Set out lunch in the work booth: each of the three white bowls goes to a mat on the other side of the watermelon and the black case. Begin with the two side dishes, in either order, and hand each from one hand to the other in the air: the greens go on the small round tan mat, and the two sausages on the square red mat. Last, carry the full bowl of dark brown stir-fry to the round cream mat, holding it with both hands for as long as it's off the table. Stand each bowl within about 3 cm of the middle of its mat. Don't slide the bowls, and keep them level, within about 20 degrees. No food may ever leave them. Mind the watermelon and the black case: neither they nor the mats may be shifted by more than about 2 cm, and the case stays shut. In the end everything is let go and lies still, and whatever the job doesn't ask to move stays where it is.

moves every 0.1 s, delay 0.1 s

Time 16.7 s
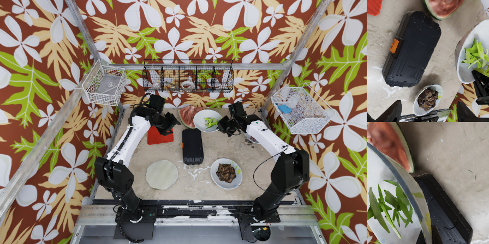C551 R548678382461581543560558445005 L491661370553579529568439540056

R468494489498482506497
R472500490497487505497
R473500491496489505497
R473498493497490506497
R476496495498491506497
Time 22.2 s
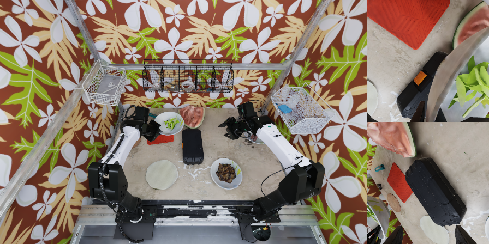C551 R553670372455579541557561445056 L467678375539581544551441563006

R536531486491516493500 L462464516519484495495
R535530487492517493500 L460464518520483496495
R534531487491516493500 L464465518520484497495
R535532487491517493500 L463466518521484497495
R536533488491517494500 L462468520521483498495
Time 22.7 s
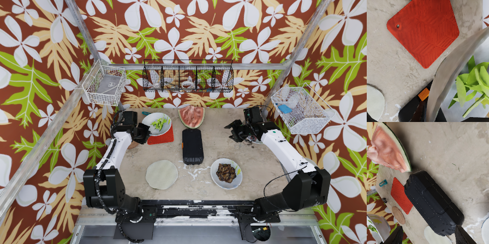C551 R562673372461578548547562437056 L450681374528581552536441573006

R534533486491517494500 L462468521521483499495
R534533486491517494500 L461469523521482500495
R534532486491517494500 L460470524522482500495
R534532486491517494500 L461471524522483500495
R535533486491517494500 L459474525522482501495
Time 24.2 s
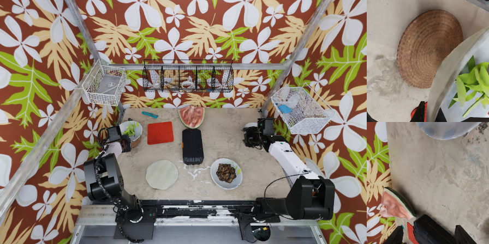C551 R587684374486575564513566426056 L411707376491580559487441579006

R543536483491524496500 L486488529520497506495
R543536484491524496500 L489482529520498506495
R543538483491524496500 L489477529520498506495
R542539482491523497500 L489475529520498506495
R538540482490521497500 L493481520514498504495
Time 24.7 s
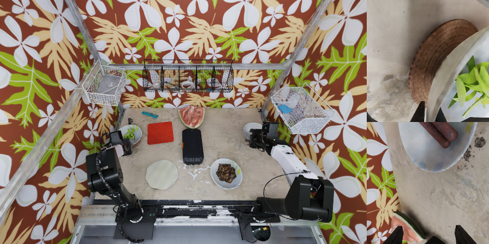C551 R600688375500573568496568427056 L410717376490580559485440579006

R533540481489518497500 L496487512509498503495
R528540481488515498500 L498492505505498502495
R523540480487512498500 L498495502504498501495
R523540479486511498500 L499496501503498501531
R521540478486509498500 L499496499502498501531
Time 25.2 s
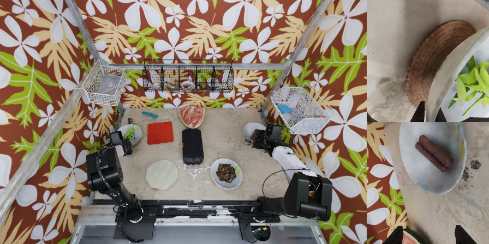C551 R609690376510571570485571431056 L409717377489579560484439578010

R520540477485508498500 L500497497501498501521
R517540476485508499500 L501499495
R515540476485506499500 L501499494499498500500
R514540476485506499500 L501500492
R513541476485506499500 L501500491
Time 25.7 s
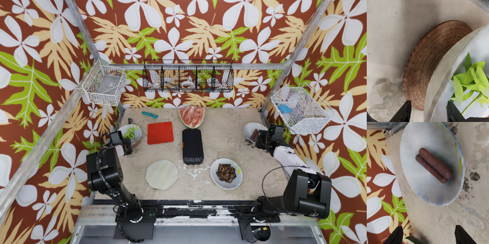C551 R614692376513570570482571432056 L409717377489579561484438577035

R510540476485505499500 L502500491498498500500
R507538476485504499500 L502500491
R506537476485503499500 L501500492
R505536476485503499500 L501498493
R504537476485503499500 L501498494
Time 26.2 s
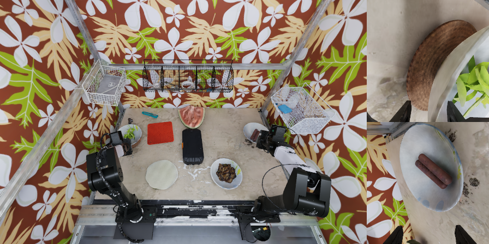C551 R616693376514570570480571432056 L409717377489580560484439578035

R504537476484503500500 L501499494
R504537475484503500500 L501500496
R504532477486503499500 L501501498
R503522481489503499500
R502512488493502499500
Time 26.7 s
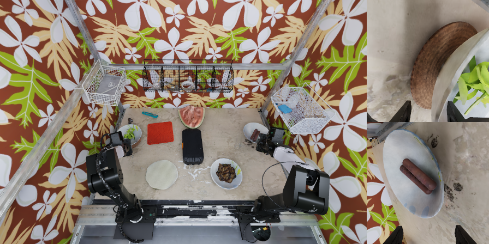C551 R617700372515576563479565427056 L410717375488580559483440578035

R501505494496501499500
R500502498
hold
R499499501
R499498502
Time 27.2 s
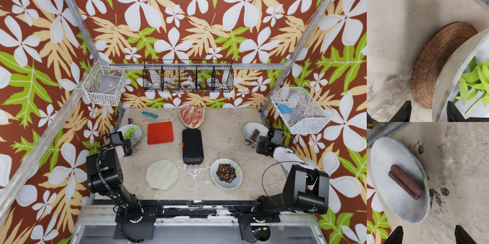C551 R617703369517579558479561424056 L410717375488580559483440578035

R499497502
R499497502
R500498502
R500498502
R500498502
R500498502
R500498502
R500498502
R500498502
R500498502
R500498502
R504503515503500500500 L501495495499501500513
R508509529506500499500 L503491489499501499513
R509511534507500499500 L504490486498501499507
R507514531506500499500 L509483481498503499508
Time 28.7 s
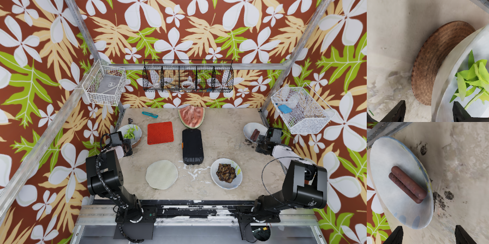C551 R619706373517579559479561424056 L410714374488580559483439578048

R507513528506500499500 L514479478497505499508
R506513525505500499500 L516477476497506499500
R505513519503500499480 L524477482497511499500
R504510515503500500480 L533482486496516498500
R504507512502500500489 L537486490495519498500
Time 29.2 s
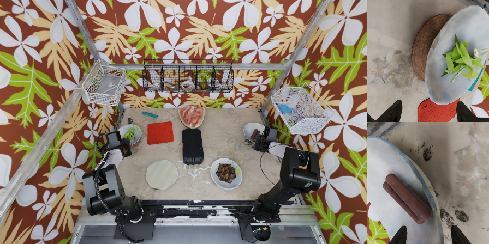C551 R621714381517578560479563425043 L415703368490578561488438577056

R501507504500500500463 L539482494497521498500
R497508497498500501463 L539475498499522499500
R497505495499500501485 L533476501500519499500
R499500498 L534476502500519500500
R499500498 L536478501499520500500
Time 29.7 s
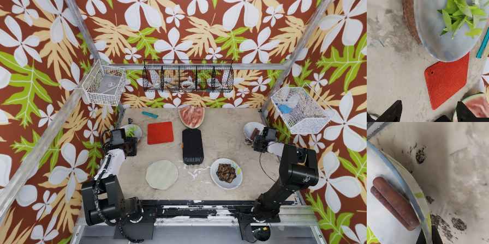C551 R621717382517580558479560423005 L429696366505580560506440580056

R499500498 L533480501499518499500
R502488506506500499497 L534478501500519499500
R504477514511500498497 L536477501500520499500
R504472517513500497497 L533479501500518499500
R503473517513500497497 L535477502501519499500
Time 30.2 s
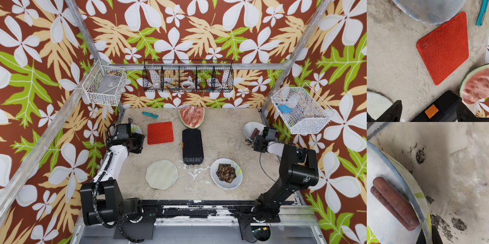C551 R621717382517580558479561423005 L443688366520580557526440576056

R503473517513500497497 L537478501500520499500
R504473517512500497497 L533481501500518499500
R504473517512500497497 L535482502499519499500
R504473517512500497497 L536485502498520500500
R504473516512500497497 L533487502497518500500
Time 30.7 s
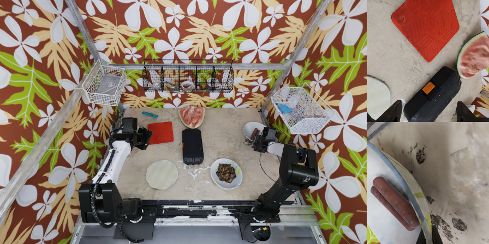C551 R621717382517579559479561424005 L455680367531579553540438568056

R505474516512500497497 L534485502498519499500
R505475517511500497497 L535484501498519499500
R504478517510500498497 L537483502498520499500
R503484513508500498497 L538484501498520499500
R499481504502499500497 L533486501497518499500
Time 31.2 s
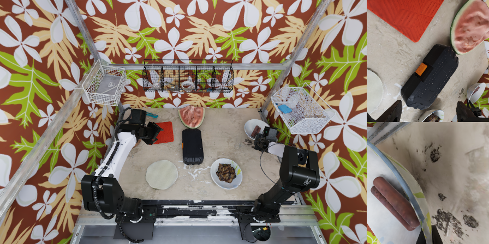C551 R621713384518575564480566428005 L469672368542579545555438556056

R496476496497499501497 L530489500497516499500
R486469491495494501497 L524492500497514500500
R477466489494490501497 L521494500497512500500
R470471488494487501497 L517495500498510499500
R463478485492481501497 L516496501498508499500
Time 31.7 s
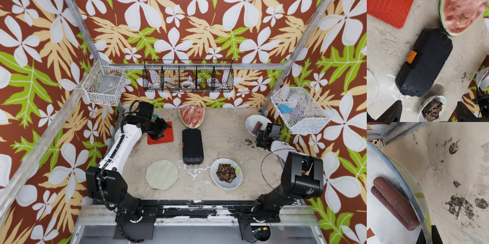C551 R619701383517573566483568429005 L478667369549579537564439547056

R461484482490478501497 L516496501498508499500
R467490483490480501497 L514496503498506499500
R466486485492480500497 L514496503498506499500
R465481487493479500497 L513497502498505499500
R469482490495481500497 L512498503498505499500
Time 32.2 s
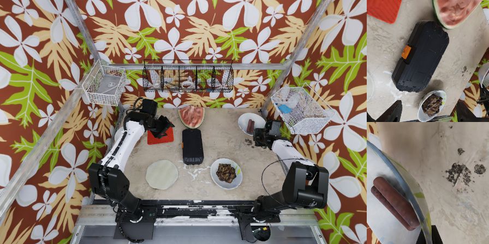C551 R606692379501577564501564423005 L483664369551579534567439543056

R465480491496480500497 L512498503498504499500
R461480491496478500497 L512498503498503499500
R466486490495481501497 L511498503498503499500
R461487490495479501497 L510498503498502499500
R459487489495479501497 L509499504
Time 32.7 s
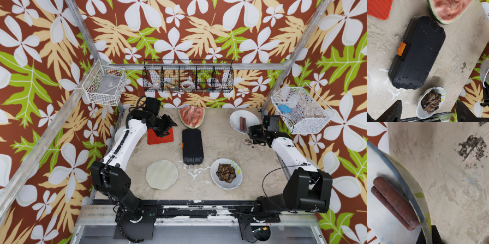C551 R595684378490576564517565425005 L486662368552579532568439540056

R464490490495482501497 L508500504
R459490491496480502497 L508500505
R457491491496478502497 L507500505
R463493491496481501497 L506501505
R458494492495479502497 L506501505498501499500
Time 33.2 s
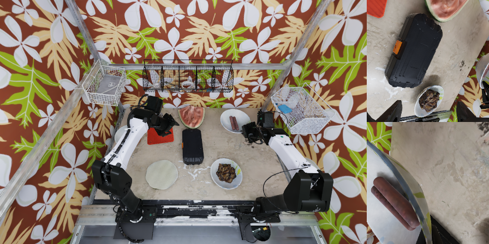C551 R582679377478577560533564431005 L489661368553579531568439540056

R455497493494478501497 L506501505
R461501493493481501497 L506501505
R457505494493479502497 L506502504
R455509492491478501497 L505502504
R461511493491481501497 L503502505
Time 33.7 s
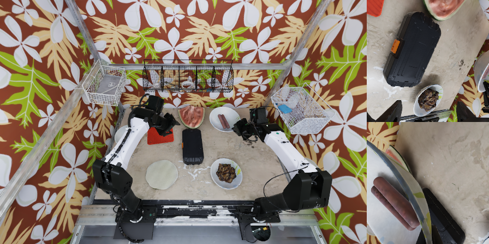C551 R568673377467575556548565441005 L490661369553579531568439539056

R456510493491480501497 L503502505
R454509493491479502497 L503503505
R460509494492481501497 L502503504
R456510494492481502497 L502502502
R458511492491482501497
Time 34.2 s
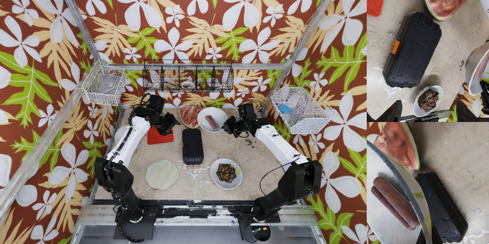C551 R554673378457577548560564452005 L490662370553580530569439540056

R458512493490483501497
R468512492490486502497
R473513489490489502497
R477513488490492501497
R477513488491493501497
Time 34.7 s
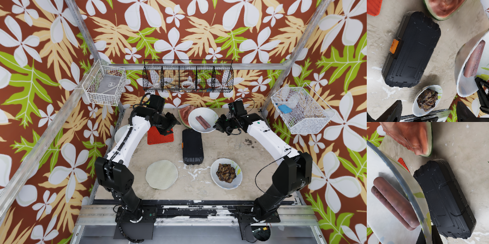C551 R542672379451577542566563460005 L491661370553579530568439540056

R476513489491493501497
R480514490491495501497
R484513493491496501497
R486513494491497500497
R485512494491497500497
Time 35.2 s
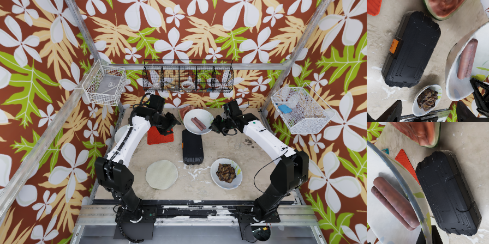C551 R536672378449577539568563463005 L491661370554579530568439540056

R485512493491497500497
R488514492491497500497
R491515492491497500497
R494515493491498500497
R495515493491498499497
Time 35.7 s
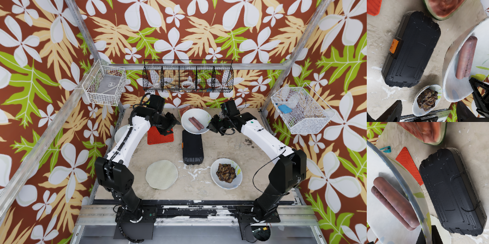C551 R533672378448577538568564464005 L491661370554579530568439540056

R495515493491498499497
R495515493491498499497
R495514493492498500497
R497510492494498500497
R497503494496498501497
R497499496
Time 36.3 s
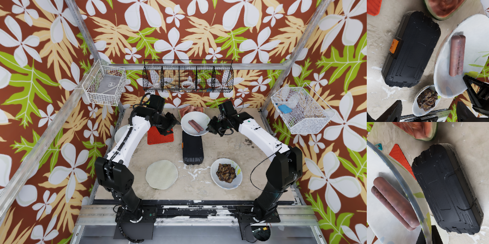C551 R533676377450580533569560460005 L491661370554579530568439540056

R497498498
R498499499
hold
hold
hold
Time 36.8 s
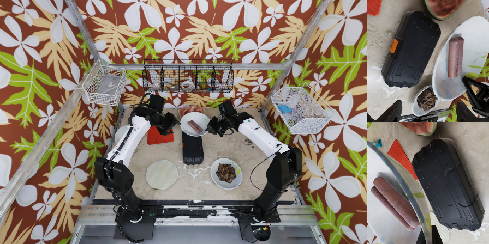C551 R532675376448580531569560460005 L491661370554579530568439540056

hold
L509510505501499501500
L518521510501498501500
L526531515501497502500
L519529513500496502500
L517530515501497502500
L517530515502498501500
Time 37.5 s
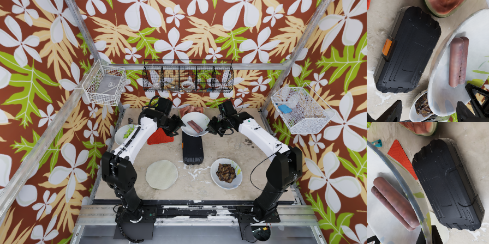C551 R532675376448580531569560460005 L498668372553580529569440541056

L514525511
L513525508501499501480
L510521507501499501480
L505509505502500500460
L501500503502501500464
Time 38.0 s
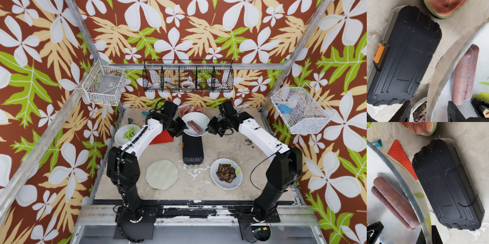C551 R532675376448580531569560460005 L503676375553580529568439541028

L498498501502500500480
L499498501502501500494
R506512495495501496497 L504484504507503496495
R511525489491502493497 L509469508512504493495
R512529487489502492497 L511465510514504492495
R515533483487502490533 L513459511516505490495
R518537480485502488533 L514453513518505489495
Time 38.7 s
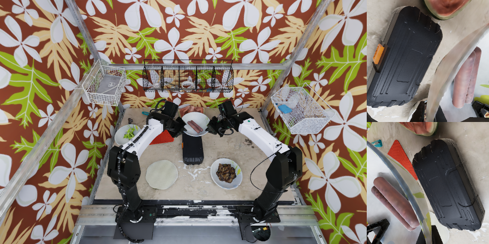C551 R532675376448579531569561460009 L503677375552580530568440542006

R522532476484501488532 L507453515518504489495
R526527472483501488511 L499454518517504489495
R533515468483501488516 L486454523517497489495
R539501465485500489511 L474455527517490489495
R538497466486500489506 L477456524517489490495
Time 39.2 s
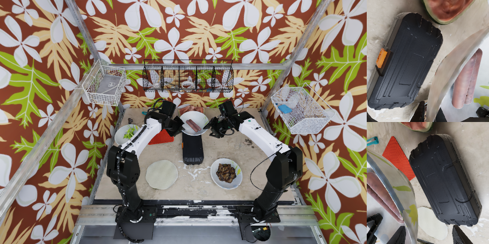C551 R533675374448581528569559459053 L499677378552579531567439543006

R539492467488501490500 L474456522517484490495
R538492468487503490500 L470452525519480490495
R533504470486502489500 L480448523521484490495
R526514472485502489500 L476449527522482490495
R520524473485501489500 L473452530523480491495
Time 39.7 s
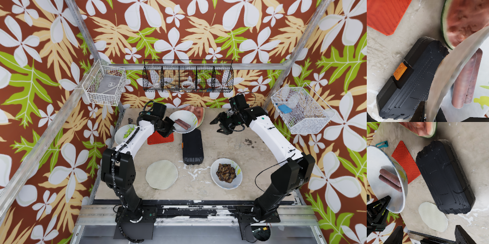C551 R541662372448579531568561459056 L485680381543581541555441559006

R519527475485501489500 L480452527522484491495
R518526476486501490500 L474456529522480492495
R518526477486501490500 L472457532523478492495
R517525478487501490500 L480454529523483493495
R515522481488501491500 L476458532524480493495
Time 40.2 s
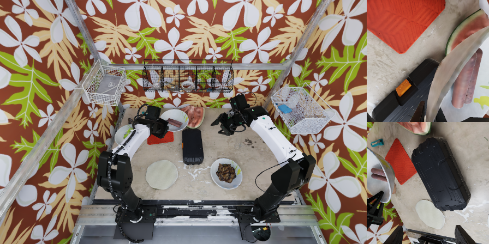C551 R542664370450582528570557457056 L474685384531581549539442571006

R511518483490501493500 L474461535525477493495
R508513487492501496500 L472470537525474493495
R505509491494501497500 L470475538524471494495
R502504495496500499500 L478466537525478495495
R500501498 L481470539525477495495
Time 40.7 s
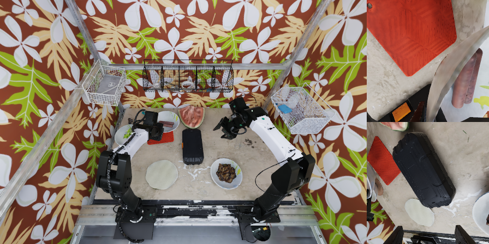C551 R546668366456587521573549452056 L466692386518581556521441578006

L481477541525476494495
R498499502 L483478539524479495495
R498499503 L485488537521480496495
R498499503 L486492537521480497495
R498499503 L488486537522482497495
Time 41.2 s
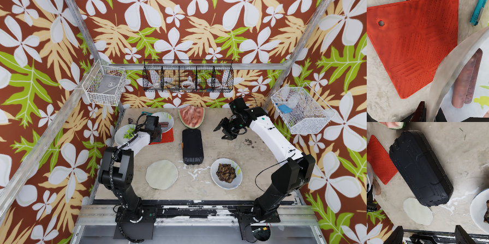C551 R546669365456588520573548451056 L460701390505579561503439579006

R498499502 L493488534521488498495
R498499502 L500489531520493499495
R498499502 L503484530521496499495
R499499502 L503481529521497500495
L501477528520497500495
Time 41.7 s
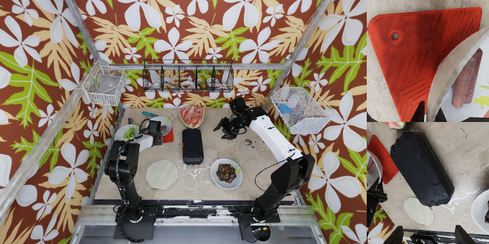C551 R546669365456587520573548451056 L458714391500580560496440580006

L500474529520497500495
L499481520515497500495
L499490509509497501495
L498495503505498502495
L497498497502498503531
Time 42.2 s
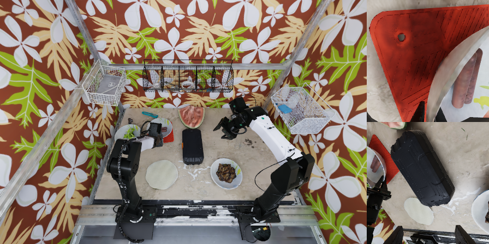C551 R545669365455587520573548451056 L459718392500580560495440580006

L497500492499499503531
L497495487498499503529
L496489483498498503508
L496481479499498503516
L496475477500498503513
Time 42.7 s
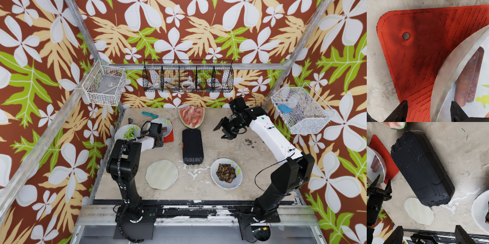C551 R545669365455587520573548451056 L459717390499580559495441580046

L495477477500498503507
L495486480499498503500
L495492481498498503500
L495494482498498503500
L495493483499499503500
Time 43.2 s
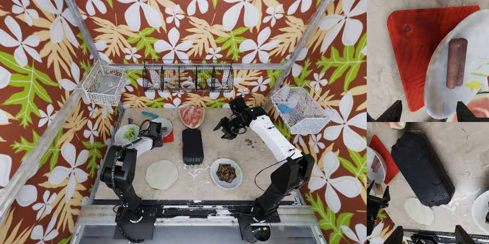C551 R545669365455587520573548451056 L459709386499580560495440580056

L495490485
L496490487
L496491487
L496492487
L496493489
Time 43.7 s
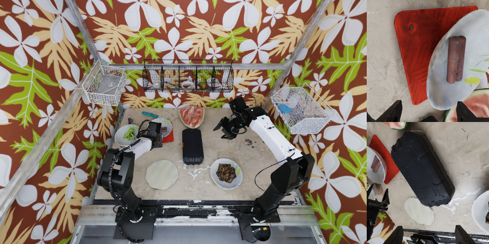C551 R545669365455587520573548451056 L459706383500580560496440580056

L495495491
L495497492
L495497493
L495497493
L495497493501498502500
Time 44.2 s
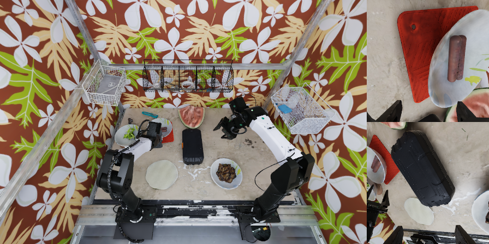C551 R545669365455587520573548451056 L459705382499580560496441580056

L496498494
L497500496
L499501498
hold
hold
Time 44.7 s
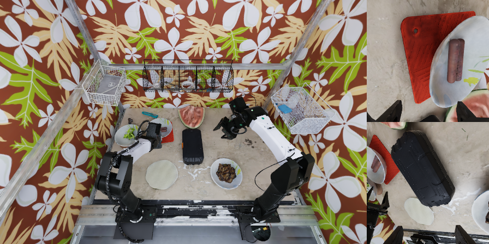C551 R545669365455587520573548451056 L458704381497580560496440580056

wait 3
R506505492502497501500 L512499490500503500500
R512511485504493501500 L523499481500505500500
R513511482504492502500 L523498480500505500500
R514508479505491503500 L525498479500507500500
R514506479507489504500 L525500478500510500500
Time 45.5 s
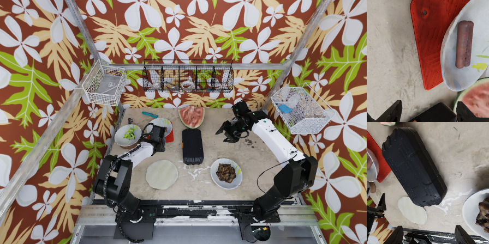C551 R549673362455587519575549455056 L465704375501580560501440580056

R517511475506488503500 L529501473500514500500
R512507481505491503500 L522501481500511500500
R512508480505491503500 L524499482500512500500
R514510478505490503500 L528499479500514500500
R519515472505490503500 L535500472499518500500
